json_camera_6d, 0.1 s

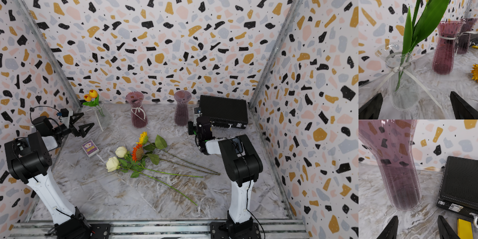R 79 5 1006, -21 -46 86, 98 -13 16, 53. L -488 0 967, 67 -49 56, 74 52 -43, 97. Camera 888, 2 -65 -76
{"right": {"position": [0.079, 0.005, 1.006], "rotation": [-0.038, -0.875, -0.482, 0.977, -0.133, 0.164], "gripper": 0.053}, "left": {"position": [-0.488, 0.000, 0.967], "rotation": [0.083, -0.696, -0.713, 0.739, 0.523, -0.425], "gripper": 0.097}}

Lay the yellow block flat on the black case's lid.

{"right": {"position": [0.120, 0.027, 1.013], "rotation": [0.018, -0.957, -0.291, 0.995, -0.012, 0.098], "gripper": 0.046}, "left": {"position": [-0.488, 0.000, 0.967], "rotation": [0.081, -0.698, -0.711, 0.739, 0.521, -0.427], "gripper": 0.098}}
